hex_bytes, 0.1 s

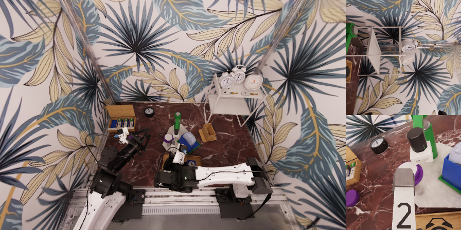R 16 666 261, -15 45 88, 92 39 -5, 20. L -107 538 307, 61 0 79, 0 -100 -1, 56. Camera 887, 2 79 62, 100 -3 0

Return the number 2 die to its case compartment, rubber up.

8697CC7F38D17BD925F1F7F07F981980080080060A
